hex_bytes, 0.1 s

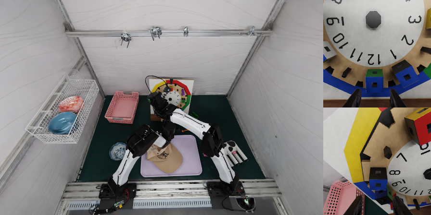R -19 628 612, -5 38 93, 86 49 -15, 42. L 61 765 580, 5 2 100, 100 2 -5, 35. Camera 881, 0 77 64, 100 0 0

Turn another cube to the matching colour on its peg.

8087ED8328037F57FB8648008008008008008009DD
